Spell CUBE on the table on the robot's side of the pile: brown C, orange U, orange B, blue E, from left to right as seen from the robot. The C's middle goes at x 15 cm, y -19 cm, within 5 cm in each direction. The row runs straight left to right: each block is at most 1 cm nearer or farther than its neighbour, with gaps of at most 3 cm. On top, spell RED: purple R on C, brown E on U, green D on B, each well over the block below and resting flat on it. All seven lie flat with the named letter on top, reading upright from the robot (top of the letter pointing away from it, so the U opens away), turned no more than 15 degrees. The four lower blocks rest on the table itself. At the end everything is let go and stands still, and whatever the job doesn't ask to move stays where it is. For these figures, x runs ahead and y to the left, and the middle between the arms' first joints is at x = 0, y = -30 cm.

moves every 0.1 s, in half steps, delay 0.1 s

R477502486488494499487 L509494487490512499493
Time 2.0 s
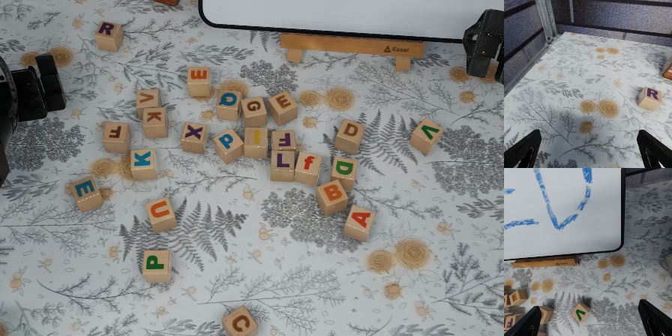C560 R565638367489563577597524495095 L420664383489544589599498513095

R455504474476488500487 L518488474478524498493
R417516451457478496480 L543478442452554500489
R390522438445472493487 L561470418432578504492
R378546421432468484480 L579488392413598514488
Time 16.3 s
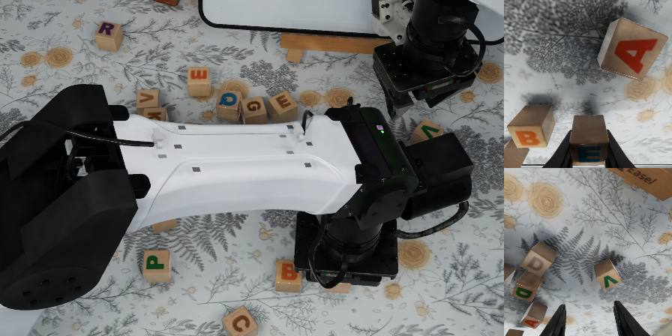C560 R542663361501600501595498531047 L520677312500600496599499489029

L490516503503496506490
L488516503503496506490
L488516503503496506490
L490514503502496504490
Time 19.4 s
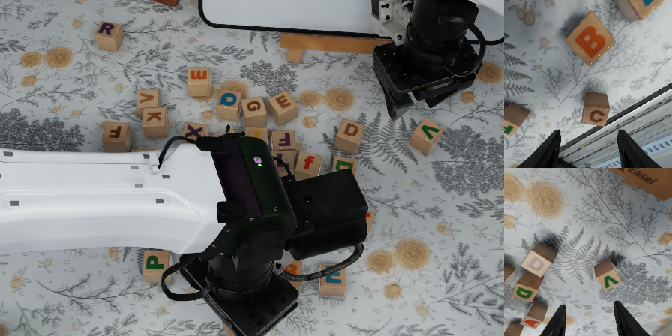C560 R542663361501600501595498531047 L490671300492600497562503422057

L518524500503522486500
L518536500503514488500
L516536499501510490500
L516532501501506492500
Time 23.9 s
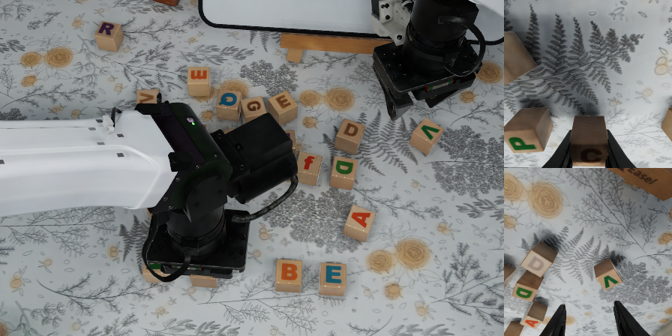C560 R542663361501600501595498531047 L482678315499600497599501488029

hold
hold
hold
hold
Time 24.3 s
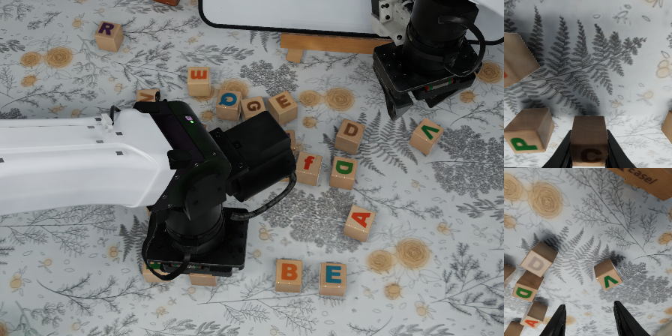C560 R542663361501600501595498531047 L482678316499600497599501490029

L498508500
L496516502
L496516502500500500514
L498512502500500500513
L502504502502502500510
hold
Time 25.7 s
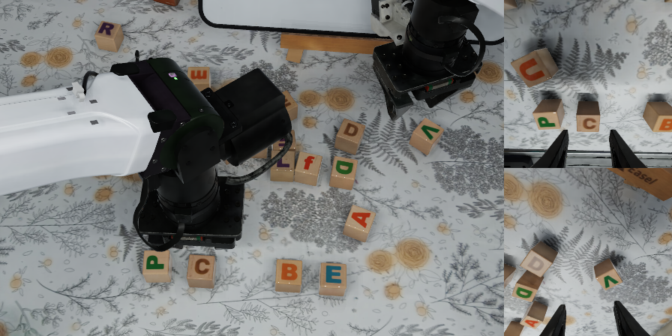C560 R542663361501600501595498531047 L481668322500600499600500493041

L434464655528520499506
L439468664532524499506
R471494491502500502500 L447470671534528497506
R444486481504500502500 L449478673534530497500
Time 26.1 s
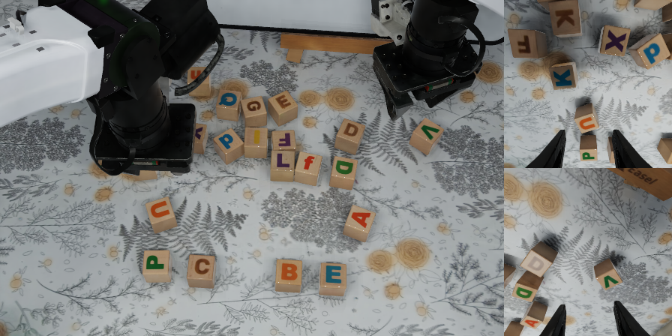C560 R542663361501600501595498531047 L468664344501600509600500493047

R396480465508500503506 L452480675536530497500
R359474452512500505506 L454476679538530497500
R341472448517504507507 L456472681538530497500
R341472452521510508505 L458470682538528495500
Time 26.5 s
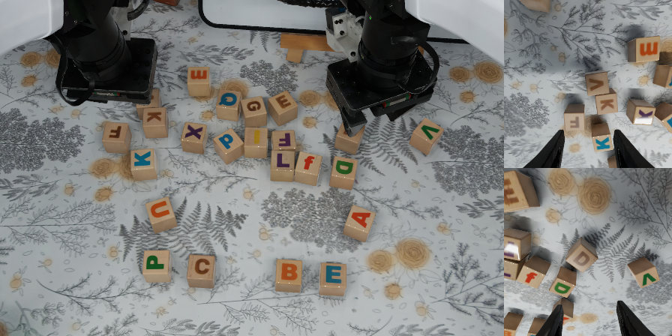C560 R525663354501600502593499535054 L457663370503598521599500487049

R344476460523514510507 L462478674536528495500
R348486464523516508500 L465484664534526493500
R348498466521516506506 L478506633530524493500
R348506464520516504500 L488520610526522494500
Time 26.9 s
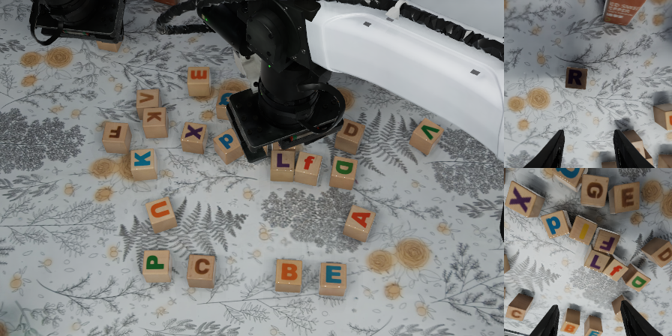C560 R498660345495599510593501537062 L447664395506594533598500481049

R358508467520516502500 L502530570520518496500
R369506468520514502500 L513528551518514496500
R402520477516514501500 L517528537518512496500
R430538484514514499500 L514538527514510497500
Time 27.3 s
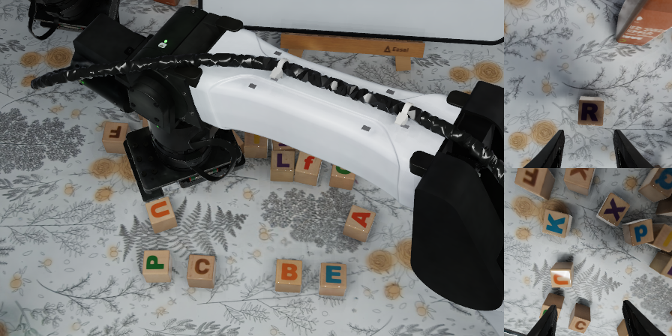C560 R472662337492598518593501536064 L445671403509592537597500476049

R470544497510514497500 L514542521510508497500
R489540507508510497500 L512538521510508497500
R497524516508508501500 L512522521510506497500
R501520516508506499500 L512508521512506497500
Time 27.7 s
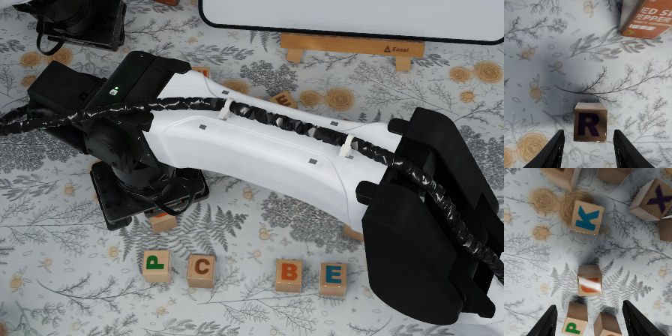C560 R466668333493598520594500533064 L445678403510592538597500475049

R503514514508506499500 L512500521510506497500
R503508514508506499500 L512498517508506497500
R505506512508504499500 L511498515508506499500
R505504512506504497500 L511498515508506499500
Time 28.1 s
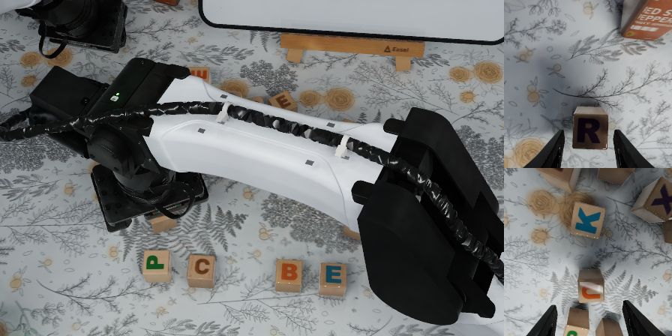C560 R465670334493598520595500533064 L446679404510591539597500475049

R505502512506504497500 L509498515506506499500
R505498512506504499500 L507500511504506500500
R503500510506504499500 L507500507
R503500508 L505496506
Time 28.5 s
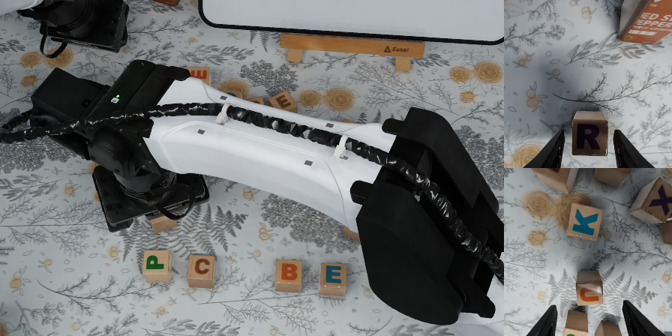C560 R466670334494597522595499532064 L446679405511591540596500474049

R502500504 L505492506
L501492506
L500492504
R500496500 L500492504
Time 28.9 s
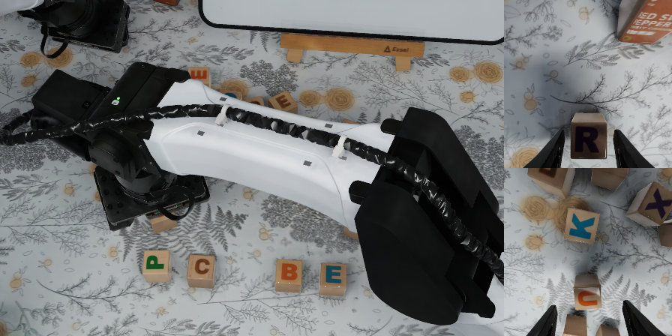C560 R466671335494597523595498531064 L446679405512591541596500473049

R500496500 L500492504
R500494500 L500494502
R500496500
R500496500
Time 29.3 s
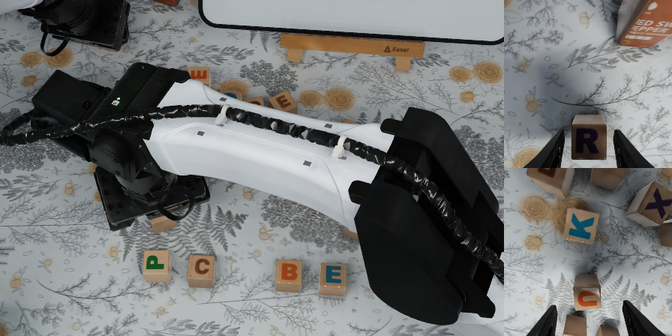C560 R466671335495597523595498531064 L446679406512590541596500472049

R500496500
R500496498
R500496498
R500496500
R498494500
R498494500
R498494500
R498494500
R498494500
R496512498500496500500
R494532497500494500500
R494540497500494500500
R496544496500494500500
R494532499500494502486
R494526501500496502486
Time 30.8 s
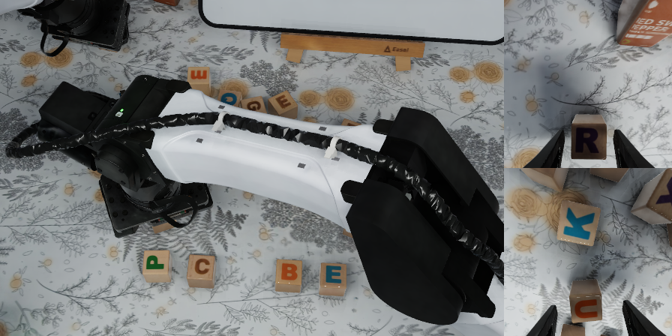C560 R466675335495597523595498531062 L446679406512590541596500472049

R494516499500496502491
R494510499
R496510496
R498508496
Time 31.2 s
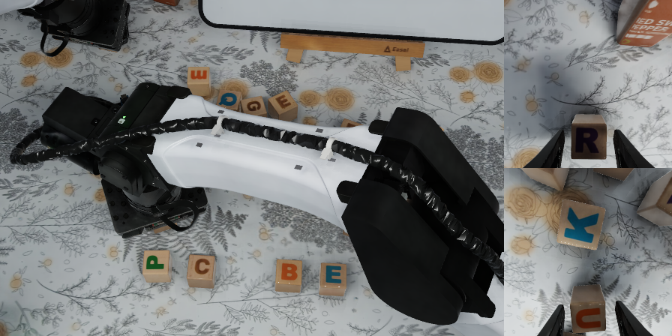C560 R466677335494597524595499531050 L446679406512590541596500472049

R498508496
R498508496
R500508496
R500508496
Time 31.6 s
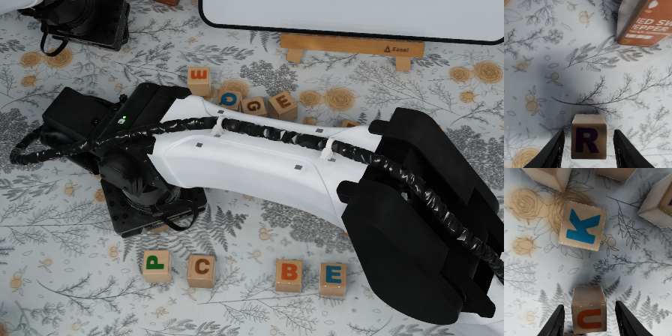C560 R466677335493597524595499532050 L446679406512590541596500472049

R500508496
R500506498
R500504498
R500504500
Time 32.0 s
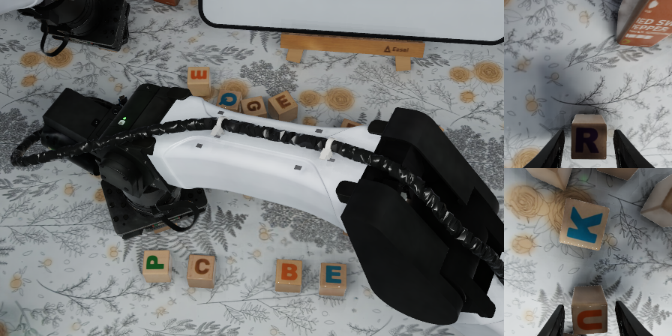C560 R466677335493597524594499533050 L446679406512590541596500472049

R500504500
R500504500
R500504500
R500504500
hold
R500504500
R500504500
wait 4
R500502500500500498468
R500500500500500498468
R500498500500500500482
R504502500500500498490
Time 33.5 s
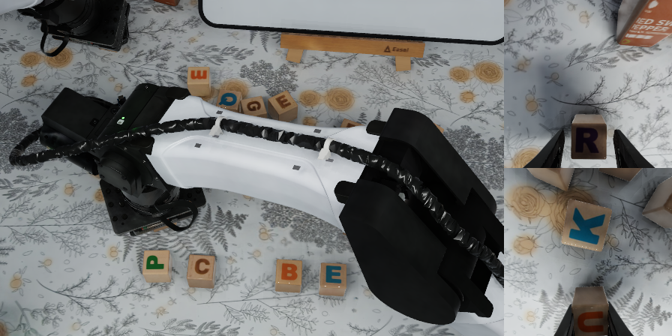C560 R465678335493597523594499533029 L446679406512590541596500472049

R504482500500500498490
R504458498500500498490
R509402493500488500490
R517354486500476502490
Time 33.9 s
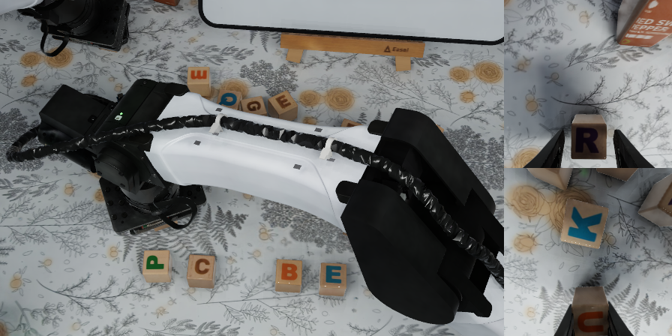C560 R465675335494597523594498533029 L446679406512590541596500472049

R543378468500448500490
R564406450500424502490
R584438432500398504490
R580460433501380510490
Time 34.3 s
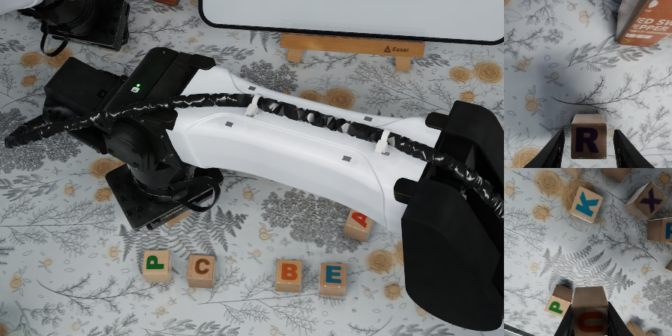C560 R473663329492598518584496555029 L446679406512590541596500472049

R565480440503372514490
R553490443504372518490
R534502455506388520490
R523510462504406520490
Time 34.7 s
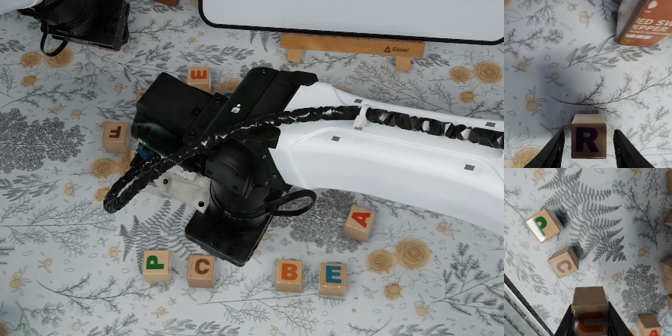C560 R489664317486599507542499591029 L446679406512590541596500472049

R502514478506438518490
R489514489506462518490
R484520497506480518490
R484528499503488516490
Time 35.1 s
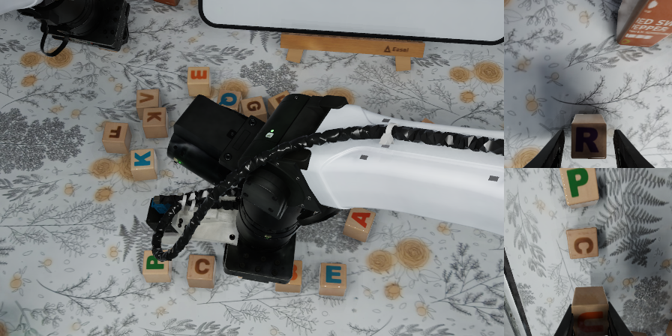C560 R493670313482598502513501599029 L446679406512590541596500472049

R486528499503494514490
R484524501503496512490
R486518501501496510490
R488512499501498508490
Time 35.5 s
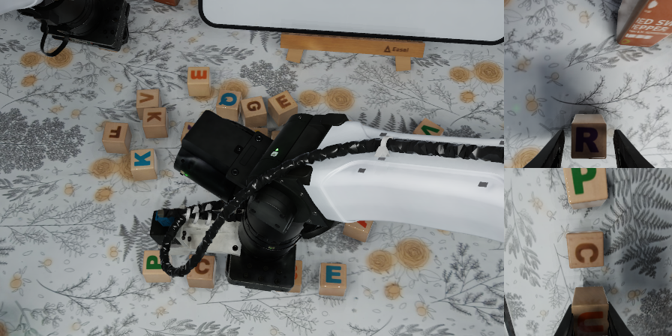C560 R492674313479598503510499600029 L446679406512590541596500472049

R492508497499498506490
R494504497499498506490
R495502494499498506490
R497502494
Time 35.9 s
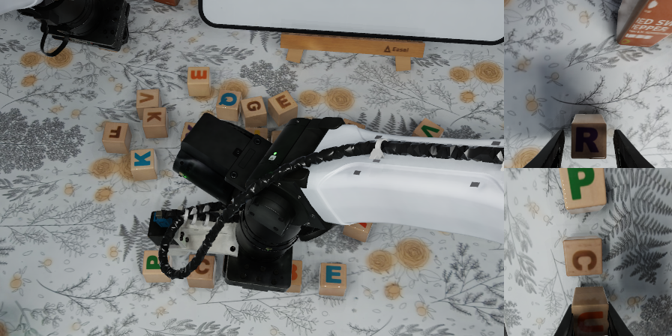C560 R491675314478597504510498600029 L446679406512590541596500472049

R497500494
R497500494
R498498496
R498496496
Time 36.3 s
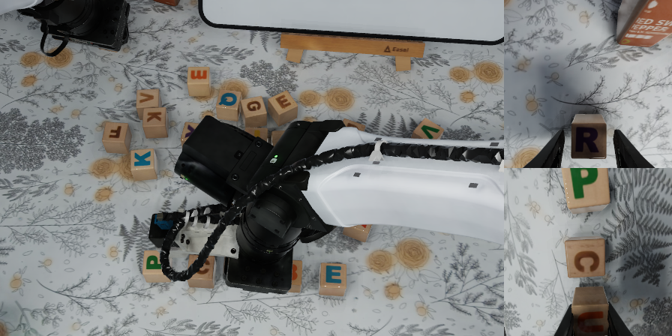C560 R491676313477597503509499600029 L446679406512590541596500472049

R498494498
R498492500
R498490502
R498492502
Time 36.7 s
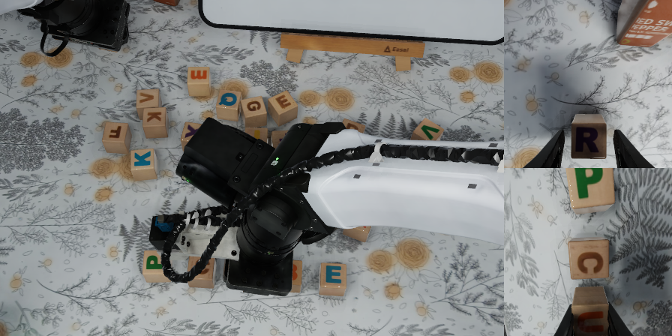C560 R491677313476597502509500600029 L446679406512590541596500472049

R500492502
R500492502
R500494500
hold
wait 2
